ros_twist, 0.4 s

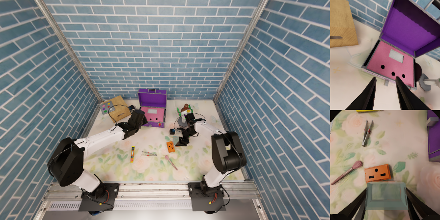R 282 -148 60, -5 58 -81, 100 3 -4, 73. L 415 99 154, 81 -4 -58, 23 -90 38, 40. Camera -54 -58 801, 64 -1 -77, -1 -100 1

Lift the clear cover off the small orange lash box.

right_twist: {linear: {x: 0.061, y: -0.072, z: -0.081}, angular: {x: 0.01, y: 0.01, z: -0.38}}
right_gripper: {position: 0.068}
left_twist: {linear: {x: -0.018, y: 0.235, z: -0.022}, angular: {x: -0.81, y: -0.32, z: 0.48}}
left_gripper: {position: 0.042}
